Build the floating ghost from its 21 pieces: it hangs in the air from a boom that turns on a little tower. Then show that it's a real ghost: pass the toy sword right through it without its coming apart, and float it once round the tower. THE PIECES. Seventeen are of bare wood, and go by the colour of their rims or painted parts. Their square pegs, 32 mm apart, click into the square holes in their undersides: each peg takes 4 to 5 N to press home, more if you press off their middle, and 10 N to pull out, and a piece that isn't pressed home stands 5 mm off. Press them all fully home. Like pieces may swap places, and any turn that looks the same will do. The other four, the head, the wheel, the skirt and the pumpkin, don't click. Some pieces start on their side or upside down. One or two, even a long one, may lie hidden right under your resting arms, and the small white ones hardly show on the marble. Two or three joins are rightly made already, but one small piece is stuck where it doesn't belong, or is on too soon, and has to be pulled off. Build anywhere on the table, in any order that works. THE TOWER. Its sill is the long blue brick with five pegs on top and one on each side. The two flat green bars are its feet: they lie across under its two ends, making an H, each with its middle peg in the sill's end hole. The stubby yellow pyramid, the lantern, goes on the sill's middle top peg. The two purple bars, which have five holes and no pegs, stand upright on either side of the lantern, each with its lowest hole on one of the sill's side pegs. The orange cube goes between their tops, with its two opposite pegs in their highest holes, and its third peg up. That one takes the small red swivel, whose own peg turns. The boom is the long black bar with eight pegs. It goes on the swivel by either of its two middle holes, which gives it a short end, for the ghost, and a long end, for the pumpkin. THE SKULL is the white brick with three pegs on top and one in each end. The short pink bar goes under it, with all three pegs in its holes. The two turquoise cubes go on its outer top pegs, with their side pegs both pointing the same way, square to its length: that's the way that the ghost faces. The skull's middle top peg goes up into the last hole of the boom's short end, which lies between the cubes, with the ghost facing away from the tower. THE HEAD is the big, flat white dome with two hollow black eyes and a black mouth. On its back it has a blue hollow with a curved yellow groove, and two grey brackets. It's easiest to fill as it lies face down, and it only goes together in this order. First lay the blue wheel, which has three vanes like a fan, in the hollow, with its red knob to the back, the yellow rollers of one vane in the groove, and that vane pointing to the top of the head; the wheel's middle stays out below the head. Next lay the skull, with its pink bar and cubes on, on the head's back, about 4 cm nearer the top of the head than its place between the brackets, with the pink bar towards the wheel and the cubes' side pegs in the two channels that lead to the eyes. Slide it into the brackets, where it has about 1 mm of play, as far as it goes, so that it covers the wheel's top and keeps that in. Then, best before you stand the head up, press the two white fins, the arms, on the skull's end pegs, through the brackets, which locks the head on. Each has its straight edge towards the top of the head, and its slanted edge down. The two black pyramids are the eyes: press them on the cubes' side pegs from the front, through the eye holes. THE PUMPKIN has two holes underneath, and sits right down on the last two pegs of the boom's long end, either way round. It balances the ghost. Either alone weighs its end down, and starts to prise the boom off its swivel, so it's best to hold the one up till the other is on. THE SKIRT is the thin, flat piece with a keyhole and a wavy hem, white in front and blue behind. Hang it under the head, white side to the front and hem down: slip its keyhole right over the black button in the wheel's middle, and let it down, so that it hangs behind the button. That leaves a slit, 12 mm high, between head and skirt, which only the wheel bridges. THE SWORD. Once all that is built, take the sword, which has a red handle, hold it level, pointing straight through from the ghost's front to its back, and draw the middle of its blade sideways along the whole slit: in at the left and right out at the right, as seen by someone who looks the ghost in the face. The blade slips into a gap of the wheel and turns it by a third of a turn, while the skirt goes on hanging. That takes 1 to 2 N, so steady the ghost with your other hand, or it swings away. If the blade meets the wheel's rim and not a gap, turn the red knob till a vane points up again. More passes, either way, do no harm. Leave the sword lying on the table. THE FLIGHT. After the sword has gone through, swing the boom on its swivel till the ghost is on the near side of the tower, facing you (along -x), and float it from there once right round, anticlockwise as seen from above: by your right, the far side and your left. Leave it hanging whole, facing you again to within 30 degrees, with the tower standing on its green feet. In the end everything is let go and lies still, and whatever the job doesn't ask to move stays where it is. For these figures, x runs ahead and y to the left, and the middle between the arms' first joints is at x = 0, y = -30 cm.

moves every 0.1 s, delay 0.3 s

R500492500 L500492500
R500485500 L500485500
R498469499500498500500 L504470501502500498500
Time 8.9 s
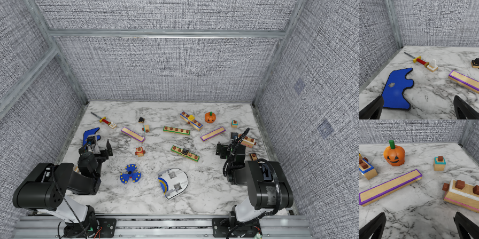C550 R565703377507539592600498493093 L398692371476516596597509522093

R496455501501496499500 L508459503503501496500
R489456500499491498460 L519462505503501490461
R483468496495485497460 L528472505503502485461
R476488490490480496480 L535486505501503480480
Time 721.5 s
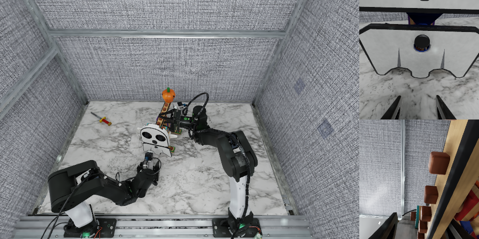C550 R477664384401497512498600509061 L469705354520536591598499479044

R499515499491500498500
R499515499491500498500
R503515498491500497500
R506514496491500497500
R511515494491500497500
R513514491491499498500
R518513491491499498500
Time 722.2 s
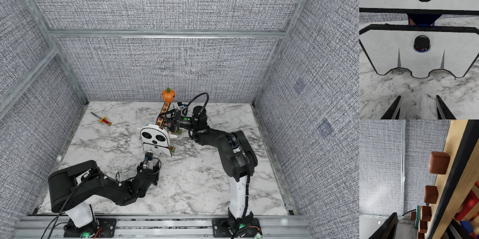C550 R477664384401497512498599510061 L469705354520536591598499479044

R521508490492499498500
R520491492
R517479492504498503500
R514472491506497504500
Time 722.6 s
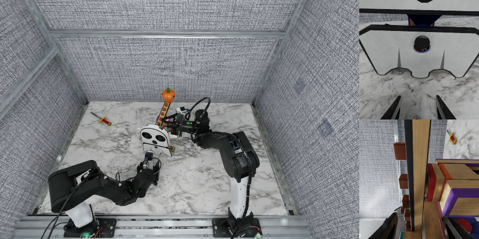C550 R481671382401502514502600501061 L469705354520536591598499479044

R512469490508497504500
R510468491508497504500
R508468492509497504500
R508468493509497504500
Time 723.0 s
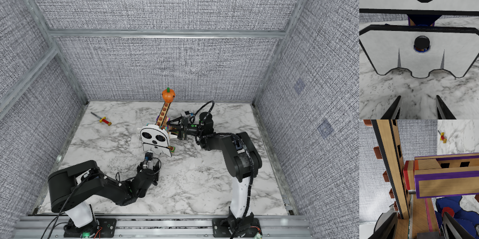C550 R486675381401504515504600495061 L469705354520536591598499479044

R509469492509497504500
R509470492508497504500
R506470493508497504500
R503470494508497503500
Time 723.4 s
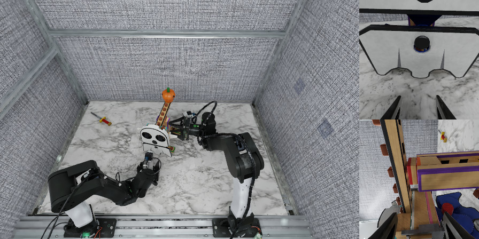C550 R489674381401504514503600496061 L469705354520536591598499479044

R502471494508498503500
R501471494508498503500
R501472495508498503500
R501473495508498503500
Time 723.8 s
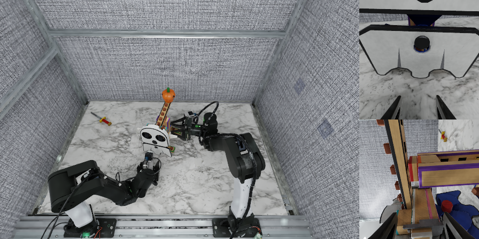C550 R490674380401503514503600496061 L469705354520536591598499479044

R501473495508498503500
R501473495508498503500
R501473495508498503500
R501473495508498503500
R501476496507498503500
R501483498505499502500
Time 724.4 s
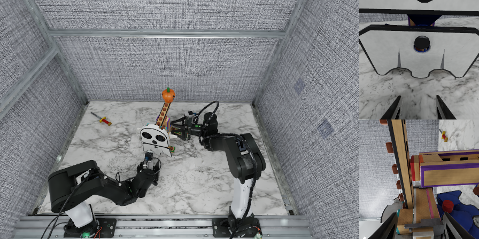C550 R490673380401503514502600496061 L469705354520536591598499479044

R501492500
R501496502
R501497502
R501497502
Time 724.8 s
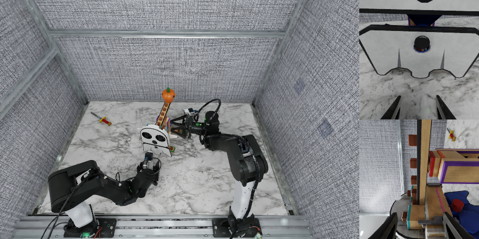C550 R490668378401500512500600503061 L469705354520536591598499479044

R500497502
R500497502
R500497502
R500497502
R500497502
R500497502
R500497502
R500497502
R500497502
R500497502 L492500499499497500494
R500497501 L484500498498495500494
R500498501 L469501500496489500500
L459502502495485500500
L459504504495485501500
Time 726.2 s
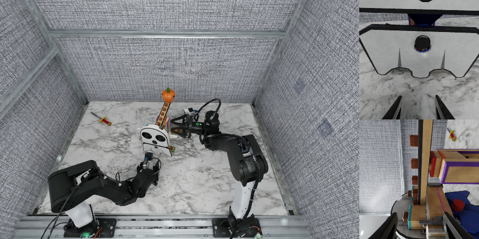C550 R491667379401500512500600503061 L469705353519536591598499480041

L456507508494483501500
L454509510493483502500
L455507511494483501500
L456506514494483501500
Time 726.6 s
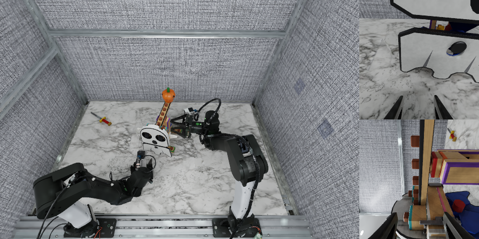C550 R491667379401500512500600503061 L459704354509539592600497492039

L457505516494483501500
L460504518494483500500
L465500522495484499500
L468499526496485498500
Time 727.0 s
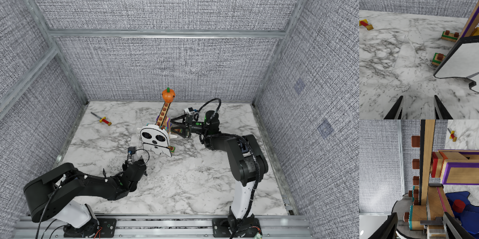C550 R491667379401500512500600503061 L445706358492544590599497510039

L469501526495486498500
L470505528494486498500
L471508528493487498500
L471508530493487497500
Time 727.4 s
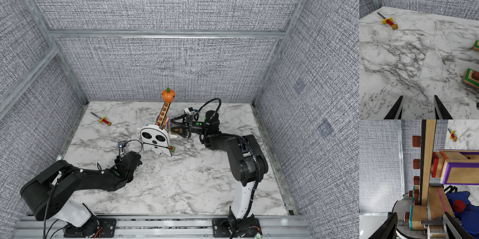C550 R491667379401500512500600503061 L432705365475546585595497530039

L471507532493487497500
L473507533493487497500
L474508533493487497500
L483509521494492498500
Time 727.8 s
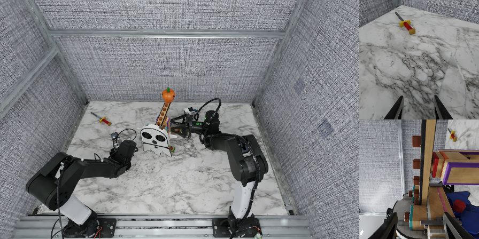C550 R491667379401500512500600503061 L421705375461550578589497546039

L482510521493492498500
L480510524493491498500
L476508534494488497500
L481508525495491498500
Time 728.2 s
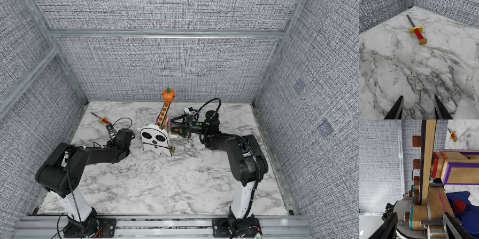C550 R491667379401500512500600503061 L413705385452553570581496558039

L482509523494491498500
L481510524493490498500
L476509533494488498500
L481509522495490498500
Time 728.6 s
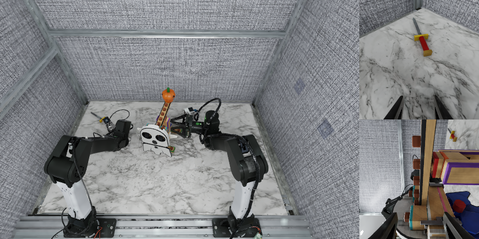C550 R491667379401500512500600503061 L406705395446555564574496567039

L481510518494491499500
L483511517493491499500
L482509522494491499500
L483509516494492500500
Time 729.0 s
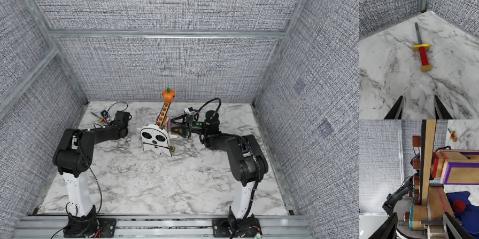C550 R491667379401500512500600503061 L401705405441557557567495574039

L485509509494493500500
L488510507494494501500
L489509507495494501500
L489508506495494501500
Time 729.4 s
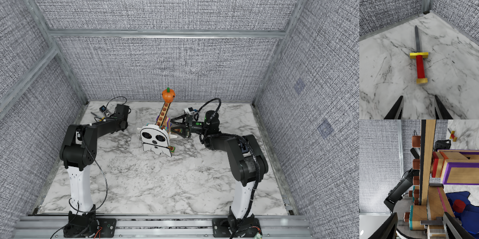C550 R491667379401500512500600503061 L397706413439559552562495578039

L488508504495495502500
L488507503496495502500
L488508503496495502500
L489508504496495502500
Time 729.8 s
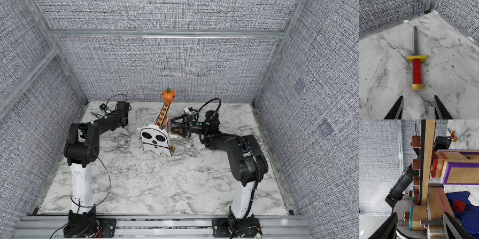C550 R491667379401500512500600503061 L397706416438561549559496581039

L490507503496496502500
L490507500496497502500
L490507498496497502500
L491507498496497502500
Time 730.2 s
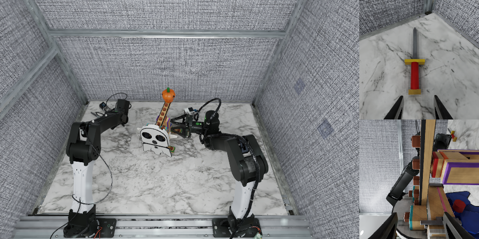C550 R491667379401500512500600503061 L395706419436561547557496582039

L492506498497497502500
L492507498497498502500
L492507497497498502500
L492507498497498502500
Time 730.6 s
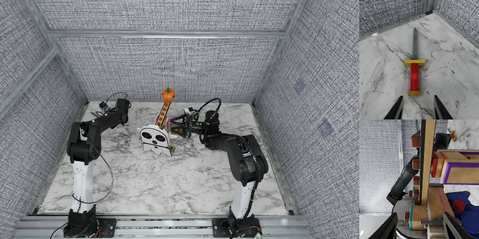C550 R491667379401500512500600503061 L395706419436561546557497582039

L492507498497498502500
L492507497497498502500
L492507498497498502500
L492507498497498502500
L492507497497498502500
L492507498497498502500
L492507498497498502500
L492507498497498502500
L492507498497498502500
L492507498497498502500
L493506498497498502500
L496503498
L498500499
hold
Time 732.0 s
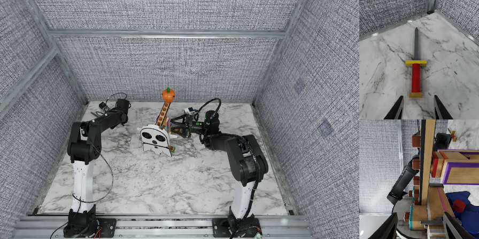C550 R491667379401500512500600503061 L394708419435562545556498583039

hold
hold
L496502503
L493506505
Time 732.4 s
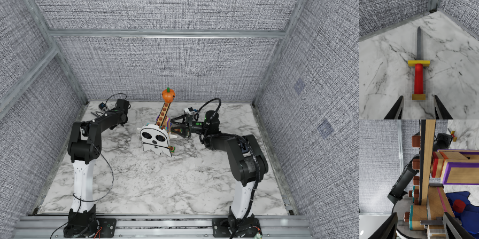C550 R491667379401500512500600503061 L393708418434562543555500583039

L488511508
L486514509
L488512511
L494506509
L497503510503502499500
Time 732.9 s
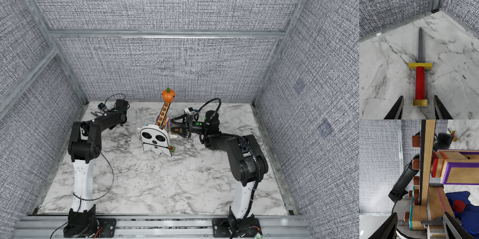C550 R491667379401500512500600503061 L390710419433562542554501584039

L499503510503502499500
L498505511502502499500
L496507510
L497506508
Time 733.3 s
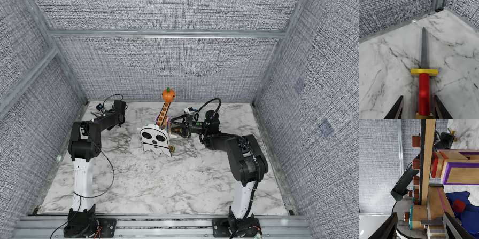C550 R491667379401500512500600503061 L387713420432561541553502585039

L498504508501502498500
L499504508502503498500
L501503508502503498500
L502504506501503498500
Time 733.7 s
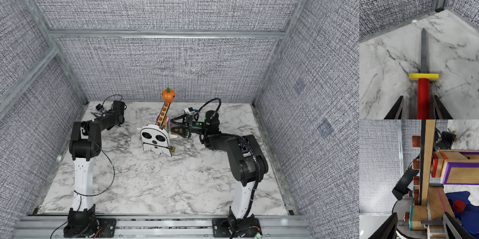C550 R491667379401500512500600503061 L385715422432561541553502585039

L503505505501503498500
L504505505500503498500
L504504504501503497500
L504504504500503497500
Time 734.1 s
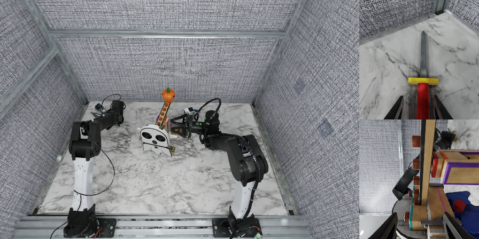C550 R491667379401500512500600503061 L384715423432560542553501585039

L504504504501503497500
L504504504500503497500
L504504504500503497500
L504504504500503497500
L504504504500503497500
L504504504500503497500
L504504503501502498500
L503502503
L502501502
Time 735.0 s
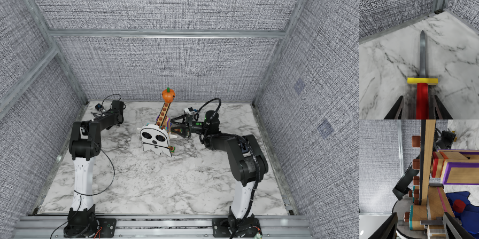C550 R491667379401500512500600503061 L384715423432560542553501585039

L501502501
L501502501
L501502500
L501502500
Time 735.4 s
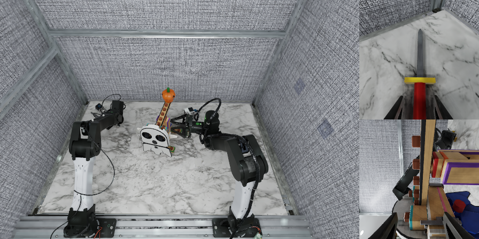C550 R491667379401500512500600503061 L384715424434561543554500584039

hold
L501501500500500500461
L501501500500500500461
L501501500500500500481
L501501500500500500481
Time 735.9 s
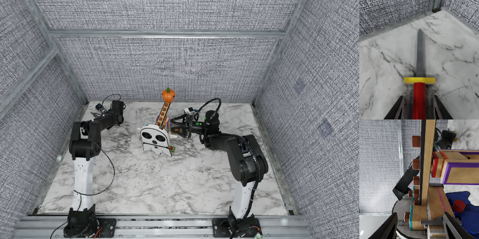C550 R491667379401500512500600503061 L384715424434561543554500584030

L501501500500500500481
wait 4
L501501500500500500519
L501501500500500500519
L501501500500500500517
hold
L501497500
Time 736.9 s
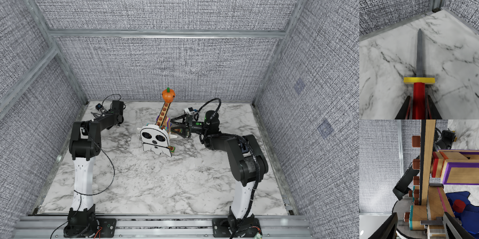C550 R491667379401500512500600503061 L384716424434561543554500584029

L501496501
L501497501
L501497501
L501497500
L501497500
L502495500
L503495499
L510488494
L516481490
L524473484
L529465478
L523463478
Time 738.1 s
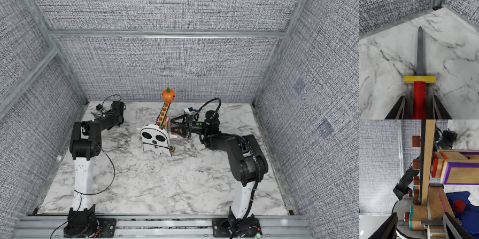C550 R491667379401500512500600503061 L385717423434561543554500584038

L513464481502498501500
L502472485502497502500
L494480487500496502500
L493484489500496503500
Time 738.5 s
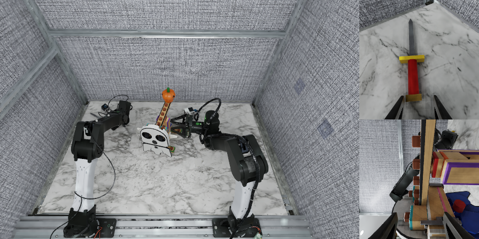C550 R491667379401500512500600503061 L396712421436563545557500582038

L493484490500497503500
L494483492501497503500
L494483493501498503500
L494483493502498503500
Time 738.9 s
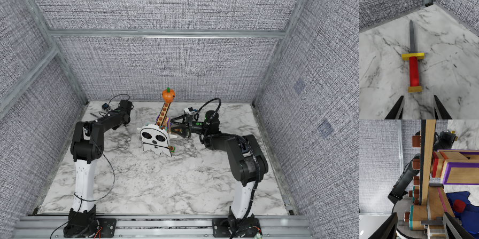C550 R491667379401500512500600503061 L397711419436563544557500582038

L494483493502498503500
L494483493502498503500
L494482494502498502500
L494481494502498502500
L495481494502498502500
L494481494502498502500
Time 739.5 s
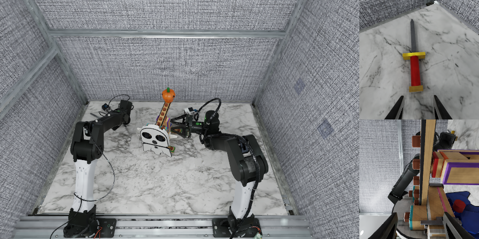C550 R491667379401500512500600503061 L397711419436563543556500583038

L494481494502498503500
L494481494502498503500
L494482494502498503500
L494481494502498502500
L494481494502497502500
L494481494502498502500
L494481494502498503500
L495481495502498503500
L495481495502498503500
L494481494502498502500
L494481495502498502500
L495481494502498503500
L495481494502498503500
L494481494502498502500
L494482494502498502500
L495482494502498502500
L495481494502498503500
L495481494502498503500
L494481494502498502500
L495481494502498502500
L495481494502498502500
L495481494502498502500
L494482494502498502500
L494481494502498503500
L495483494502498502500
L495486494502498502500
L495488494501498502500
L495488494501498502500
L495487495501498502500
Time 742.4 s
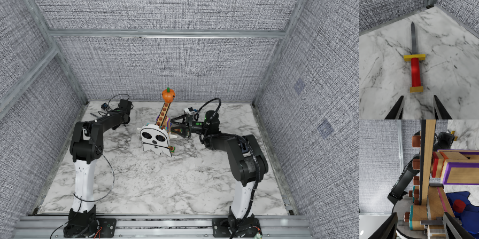C550 R491667379401500512500600503061 L397709419436563544556500583038

L496487495501498502500
L495487495501498502500
L496487496502498502500
L496487496502498502500
L496487496502498502500
L496487496
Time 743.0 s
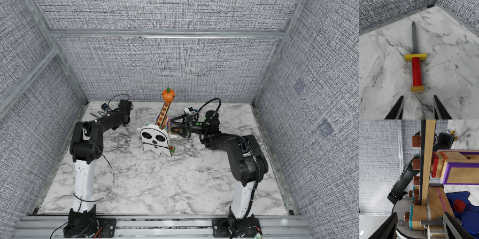C550 R491667379401500512500600503061 L396710418435563543556500583038

L496487496
L496487496
L497488496
L497492497
L498497498
L499502498
L499503498
